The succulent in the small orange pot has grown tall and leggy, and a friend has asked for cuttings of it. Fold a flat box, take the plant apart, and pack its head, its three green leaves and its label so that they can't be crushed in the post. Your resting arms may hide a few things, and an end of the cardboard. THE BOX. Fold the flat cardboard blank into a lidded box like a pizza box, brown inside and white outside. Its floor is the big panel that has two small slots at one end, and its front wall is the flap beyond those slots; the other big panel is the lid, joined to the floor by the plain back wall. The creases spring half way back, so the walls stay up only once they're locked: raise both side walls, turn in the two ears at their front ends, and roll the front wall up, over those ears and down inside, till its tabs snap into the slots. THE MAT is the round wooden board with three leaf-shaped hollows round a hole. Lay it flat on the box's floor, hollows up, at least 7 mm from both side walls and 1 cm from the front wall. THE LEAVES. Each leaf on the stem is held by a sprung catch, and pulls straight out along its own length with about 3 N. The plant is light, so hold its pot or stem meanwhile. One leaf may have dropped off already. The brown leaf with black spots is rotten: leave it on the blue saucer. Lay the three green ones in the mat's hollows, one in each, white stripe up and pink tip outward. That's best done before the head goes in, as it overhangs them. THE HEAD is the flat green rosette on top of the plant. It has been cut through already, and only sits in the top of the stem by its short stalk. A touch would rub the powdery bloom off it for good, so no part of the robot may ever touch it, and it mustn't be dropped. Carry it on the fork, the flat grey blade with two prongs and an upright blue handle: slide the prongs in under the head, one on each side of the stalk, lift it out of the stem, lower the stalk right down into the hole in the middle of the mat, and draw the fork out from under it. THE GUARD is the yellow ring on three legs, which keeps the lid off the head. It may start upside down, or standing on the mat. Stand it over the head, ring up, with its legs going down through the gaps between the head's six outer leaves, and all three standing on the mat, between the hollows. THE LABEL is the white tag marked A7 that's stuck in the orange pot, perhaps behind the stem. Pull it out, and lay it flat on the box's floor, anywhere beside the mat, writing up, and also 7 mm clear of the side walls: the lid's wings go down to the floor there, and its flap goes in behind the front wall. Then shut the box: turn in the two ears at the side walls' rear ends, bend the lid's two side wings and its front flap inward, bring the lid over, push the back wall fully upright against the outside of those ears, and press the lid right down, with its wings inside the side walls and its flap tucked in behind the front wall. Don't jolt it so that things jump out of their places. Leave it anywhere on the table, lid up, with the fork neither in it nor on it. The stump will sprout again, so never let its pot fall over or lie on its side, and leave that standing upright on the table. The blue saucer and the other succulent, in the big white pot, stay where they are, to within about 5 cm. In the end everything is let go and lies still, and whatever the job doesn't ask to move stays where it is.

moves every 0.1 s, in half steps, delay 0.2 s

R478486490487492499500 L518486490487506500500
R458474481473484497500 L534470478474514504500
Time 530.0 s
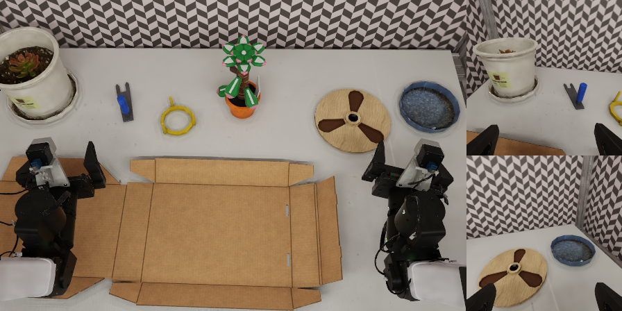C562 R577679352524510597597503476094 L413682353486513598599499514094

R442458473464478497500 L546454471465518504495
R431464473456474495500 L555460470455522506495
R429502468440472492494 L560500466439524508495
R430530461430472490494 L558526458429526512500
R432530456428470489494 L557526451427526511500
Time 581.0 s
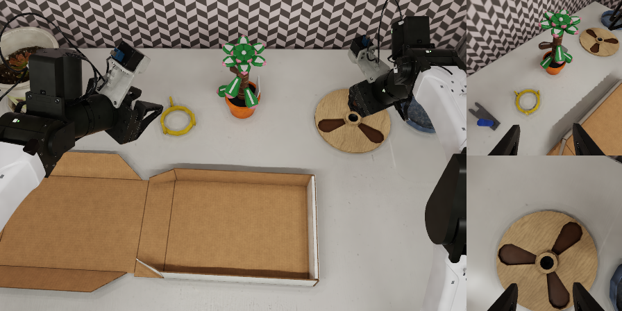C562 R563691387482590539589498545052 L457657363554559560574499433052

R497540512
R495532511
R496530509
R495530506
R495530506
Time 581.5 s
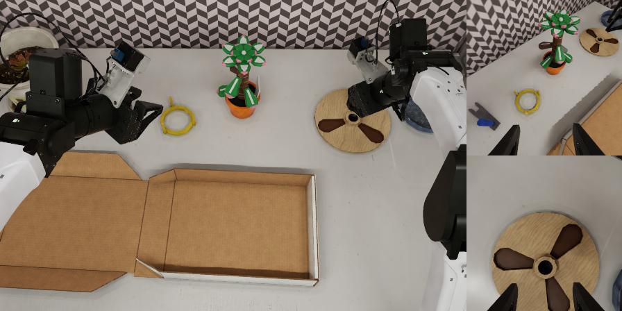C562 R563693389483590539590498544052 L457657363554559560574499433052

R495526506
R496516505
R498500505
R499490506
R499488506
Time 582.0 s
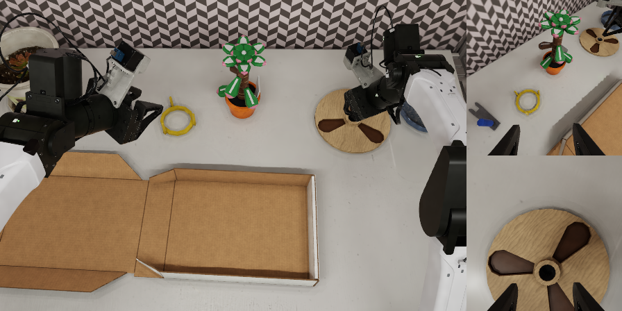C562 R562698389483592536590499544052 L457657363554559560574499433052

R499492502
R500496500
R500496500
R500496500
R500496500
R501496498
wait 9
R503516499
R503534499
R504546500
R504544500
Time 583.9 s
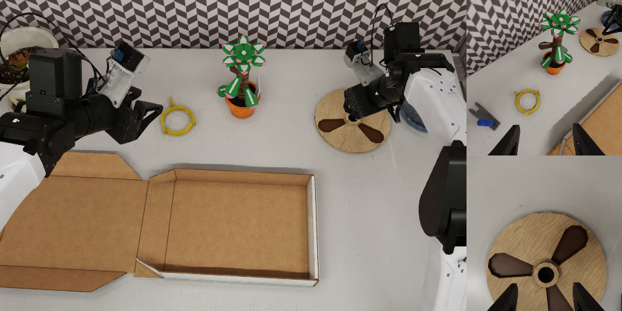C562 R562698390483591538590499543052 L457657363554559560574499433052

R505538504
R505538504
R504544500
R503540497
R503542497
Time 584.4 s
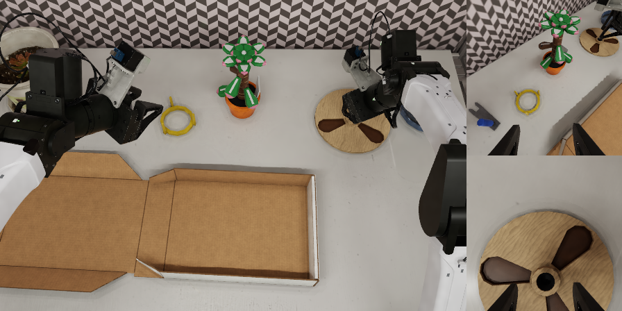C562 R562702390483590539590498543052 L457657363554559560574499433052

R505542498
R504550495
R505552494494500499500
R505548494494500499500
R504546495494500499500
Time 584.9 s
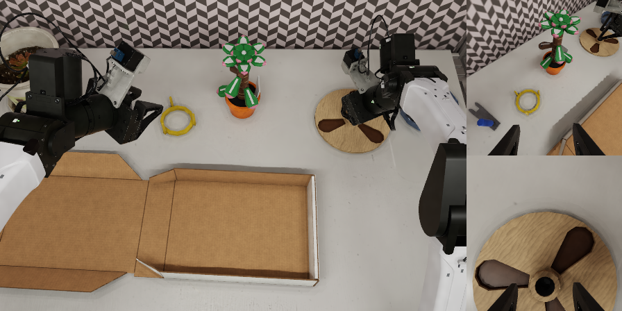C562 R562703390483590540590498543052 L457657363554559560574499433052

R505544494493500501500
R504544491491500500500
R504546491491500500500
R504546491491500500500
R504540491491500500500
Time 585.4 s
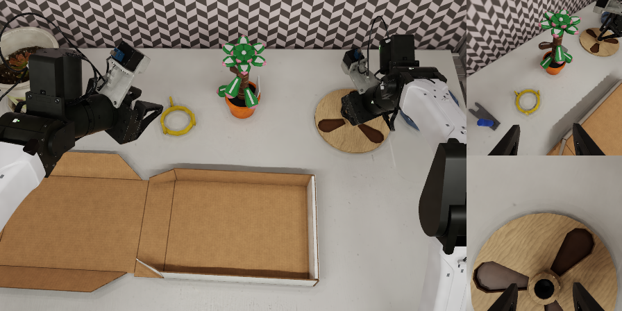C562 R562704391483590541590497543052 L457657363554559560574499433052

R501524492
R501506498
hold
hold
R498498499500498500468
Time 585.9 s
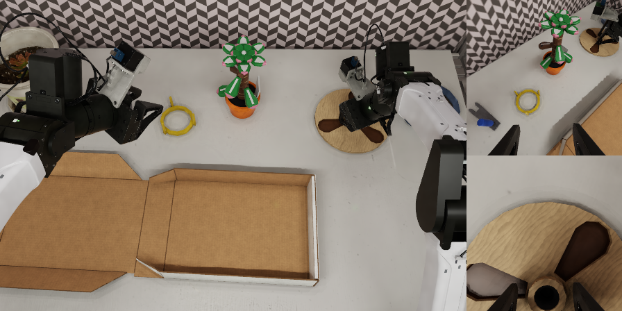C562 R562709390483591537590499543052 L457657363554559560574499433052

R498500499500498500468
R498500499500498500483
R499500497500498500487
R499500497500498500487
R501500498500500500487
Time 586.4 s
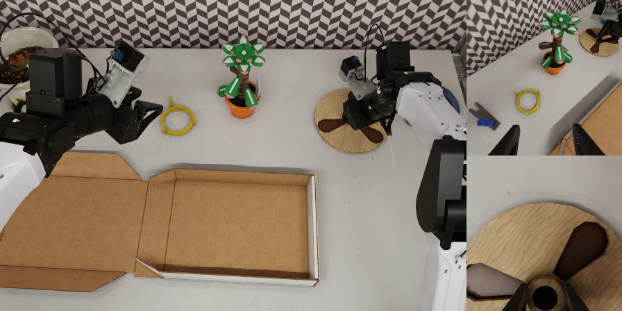C562 R562709390483591538590499544034 L457657363554559560574499433052

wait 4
R499474497
R499446497
R500400496
R501354492
R501316494506500501490
R500342496509500500490
R498336481509500500490
R487376452506502501490
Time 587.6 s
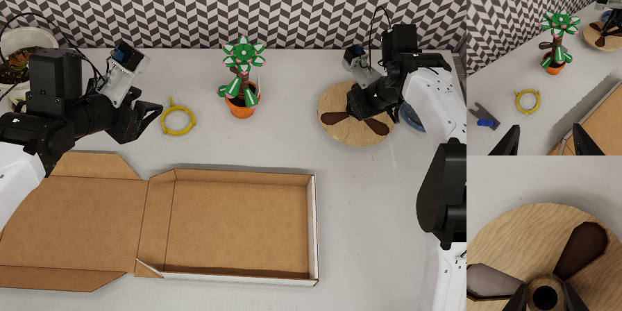C562 R562697389483592534590500544034 L457657363554559560574499433052

R478402428
R471422414506502501490
R460432420511498501490
R455442435515496500490
R456450443517496501490
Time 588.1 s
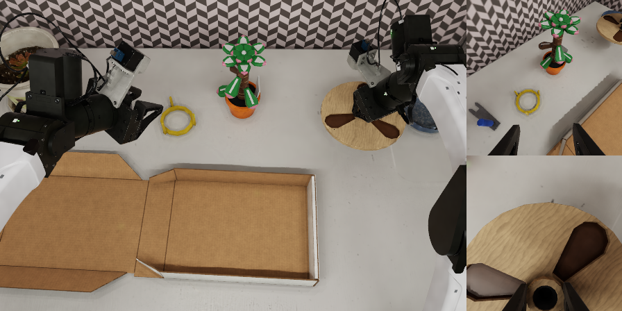C562 R560685376482594531589502546034 L457657363554559560574499433052

R451452449517490501490
R445452453519482502490
R442452458518478504490
R437456456518470504490
R432458456517464506490
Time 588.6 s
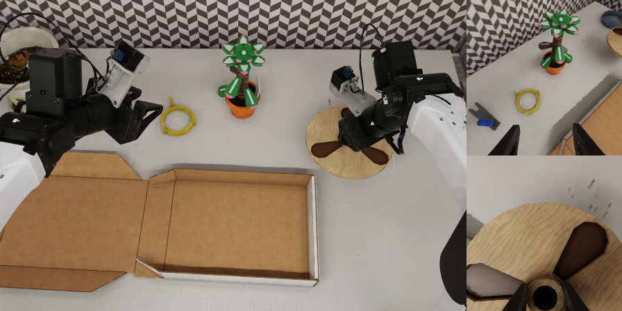C562 R550685361480594528584502554034 L457657363554559560574499433052

R439458466517466506490
R435460464515464507490
R432462460515462507490
R438462463514466508490
R434462457514462508490
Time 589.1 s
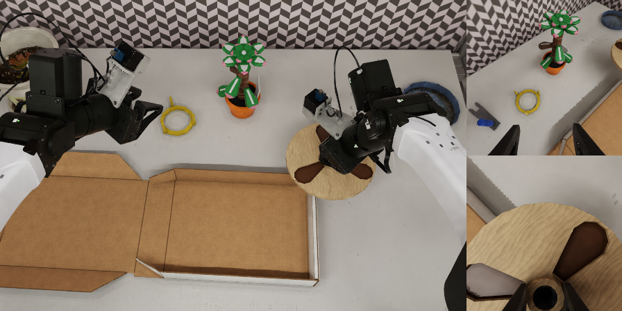C562 R540685351474594524571501571034 L457657363554559560574499433052

R432462456514460508490
R439464461512466508490
R433466454511464509490
R432468451511462509490
R439468455509466509490
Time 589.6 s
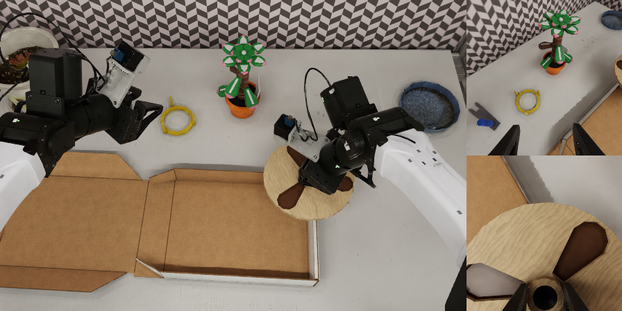C562 R528686341468593518552501586034 L457657363554559560574499433052

R436466453510464511490
R438466457508466510490
R441468456508466510490
R457466469508476510490
R464468473507480510490
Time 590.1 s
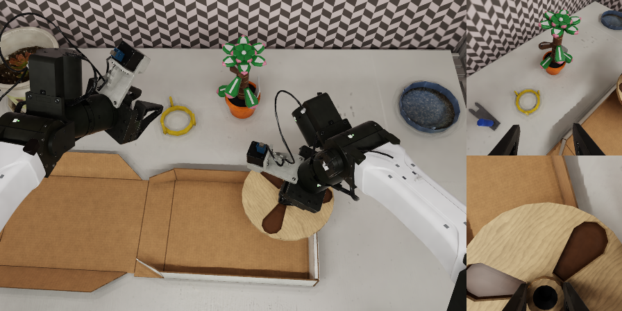C562 R517687332464593510531502595034 L457657363554559560574499433052

R469468477507484508490
R465466475507482508490
R467466476507484510490
R473466481505488509490
R477468483505490509490
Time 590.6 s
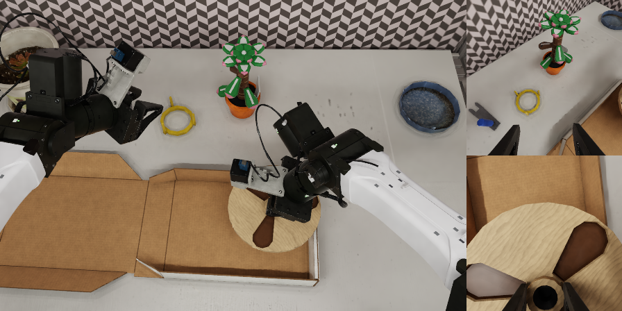C562 R511687326463593506518501598034 L457657363554559560574499433052

R477468483505490509490
R475468482505490509490
R475470482503490508490
R480470486503492508490
R484470491503494508490
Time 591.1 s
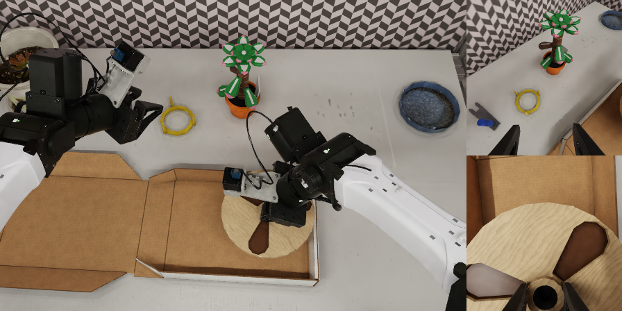C562 R509687324462592504512500599034 L457657363554559560574499433052

R487470494503498508490
R489470495503498508490
R489470495503498508490
R489470495503498508490
R489470495503498508490
R492472499504500506490
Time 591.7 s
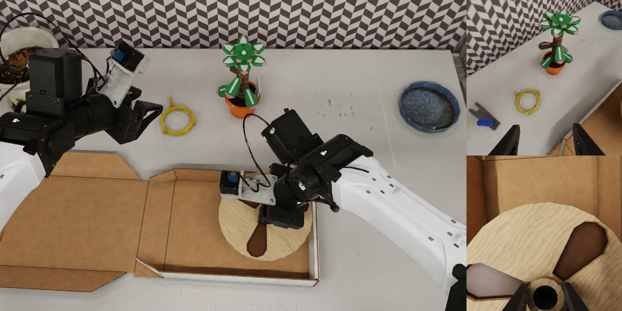C562 R507687323462592503509500600034 L457657363554559560574499433052

R493478501
R496486505
R498494505
hold
hold
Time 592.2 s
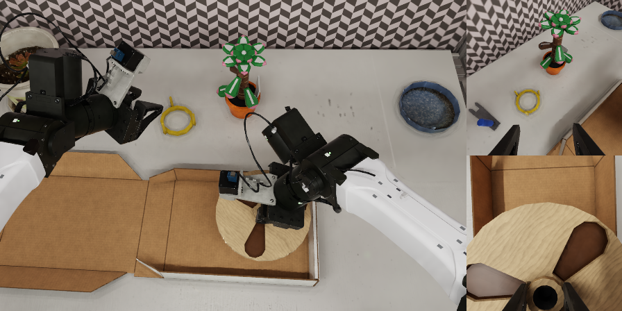C562 R506684322459591504508499600034 L457657363554559560574499433052

hold
R498526499
R496552494
R498578495
R501596494
R499598502
R495600506
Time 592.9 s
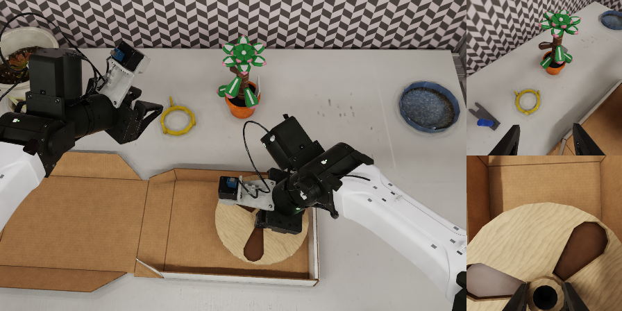C562 R506689321459591504508499600034 L457657363554559560574499433052

R497590507
R498574505
R497558507
R498554504
R503548499
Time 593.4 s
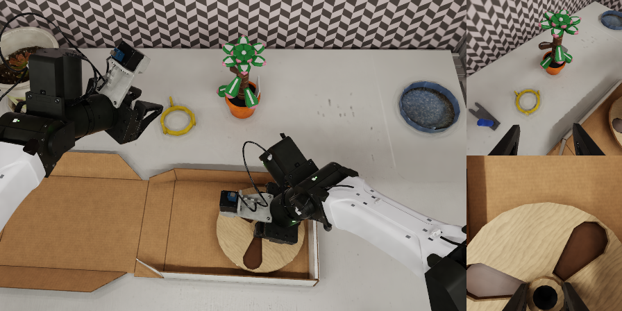C562 R506702321458591505508499600034 L457657363554559560574499433052

R505542494
R507534494
R507532494495498496490
R508534493495500496519
R509534491494500495519
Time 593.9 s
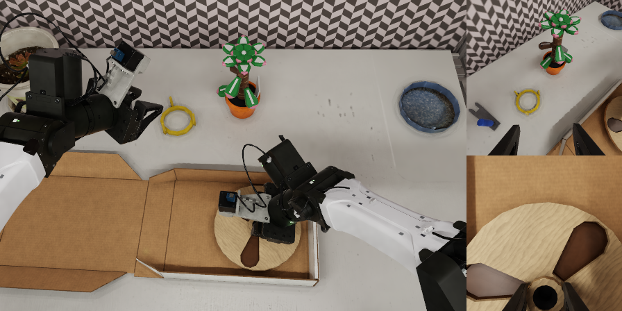C562 R505704323457590507508497600034 L457657363554559560574499433052

R509528491495500496515
R509520491495500496500
R507512494
R503506497
R503464499
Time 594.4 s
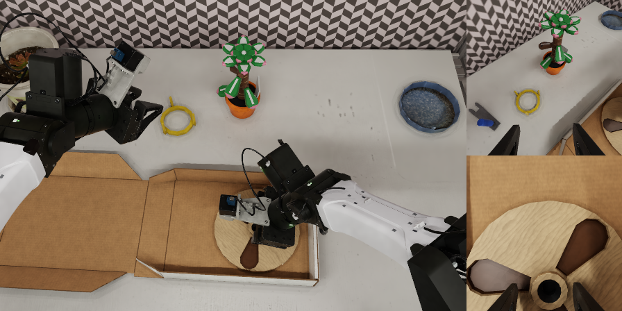C562 R506708322458591505508499600052 L457657363554559560574499433052

R503424499
R502386501
R498356505
R509348500505500504500
R523358488
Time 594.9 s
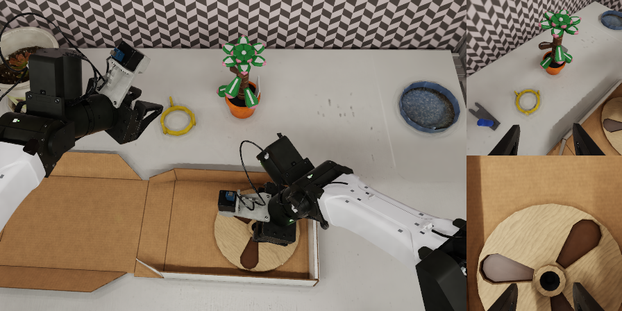C562 R505700322459591504508500600052 L457657363554559560574499433052

R544372481496498505500
R558376478495498506500
R551410479495498506500
R530442478498496504500
R513468477497494501500
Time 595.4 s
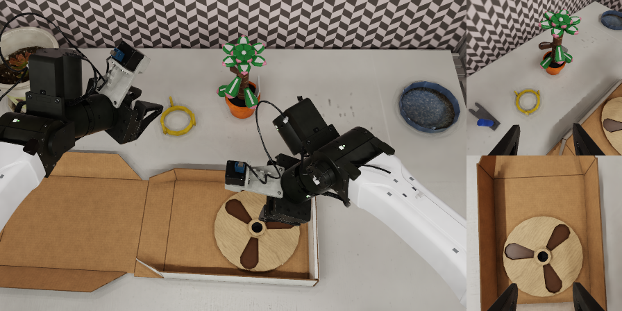C562 R509676324455589506510499599052 L457657363554559560574499433052

R504478482
R501478489
R499476493503496503500
R497478497505496504500
R499482497
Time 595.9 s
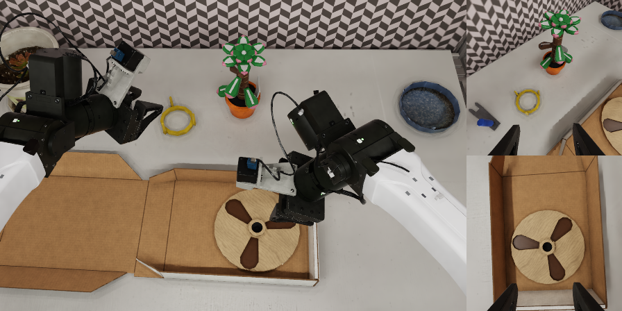C562 R512673322455589503509502600052 L457657363554559560574499433052

R501486498
R500492500
hold
hold
hold
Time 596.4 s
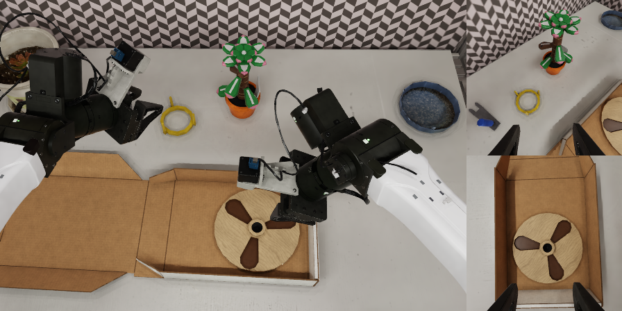C562 R512671321454588504508500600052 L457657363554559560574499433052

R504504530503504512500 L478516501504500495495
R508504561506508525500 L453532501509502491495
R508506565505508527500 L451536497509504491500
R509516577506508531500 L448530494513508491494
R501524580504504535500 L456512495523512488495
R498530567502502529500 L468506494522514490500
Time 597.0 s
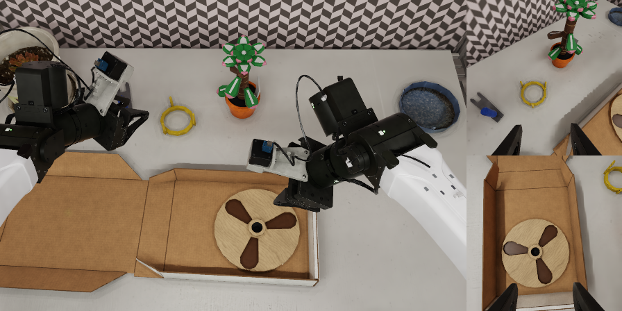C562 R514668329445583510512497599052 L449665364554558561576496435046

R501530575503504532495 L481496494519510493500
R501524580506506536495 L504478495517510497500
R499522570505504533500 L511480494512510497500
R503524576504506535500 L511486490507508499500
R502524582504506539500 L509490489505506498500
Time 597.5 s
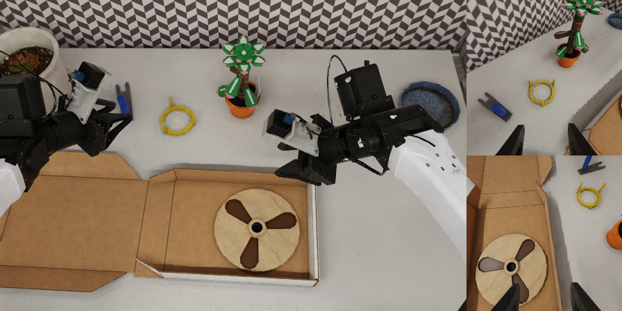C562 R515669342430570515517495598048 L442668365558551563574497433043

R503522572502506534500 L509492489504506500500
R506524578501508536500 L507494490
R506520579502508538500 L505492494
R505520571502506534500 L502496496
R509522577501508536494
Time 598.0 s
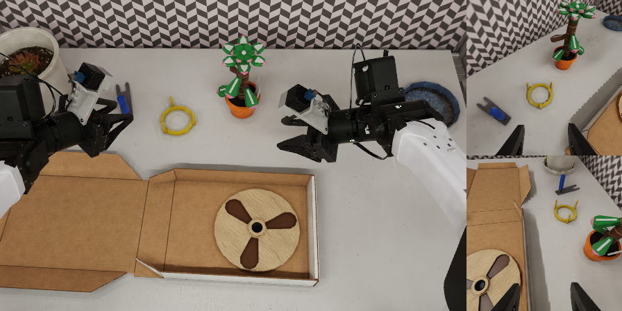C562 R516671356418553522522494597048 L443666364560549563573499431043

R510518584503508541494
R508514574503508537500
R510516579503508537500
R513510583504508539500
R511510573504508535500
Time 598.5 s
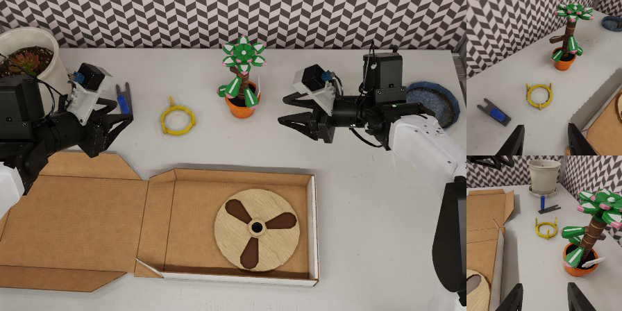C562 R518673371410534527527495596042 L443666364561548563572499431043

R514510575504508535500
R512498569507508532500
R510494566508508530500
R511496558507508527500
R512496541504508520500
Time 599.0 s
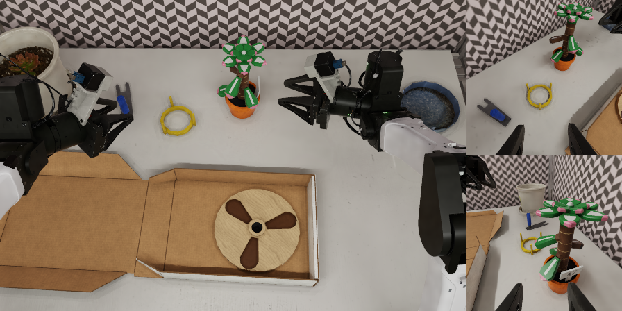C562 R518675383406515531532500595042 L443666364561548563572499431043

R505498533505506518500
R499500526505506518500
R495506526505506518500
R494514523503506517500
R492514523501506516500
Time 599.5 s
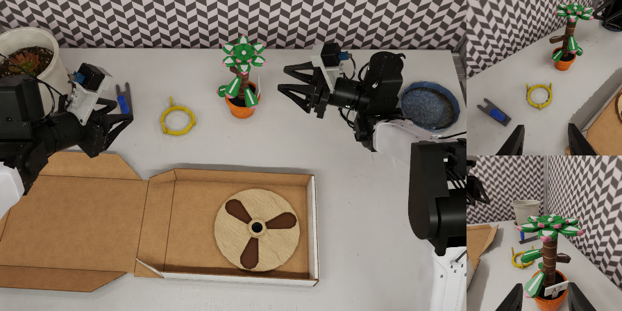C562 R518673389406503533533499594042 L443666364561548563572499431043

R488510521503506517500
R486510520503506517500
R493512516500508513500
R500514515499508508500
R505514513498510505500
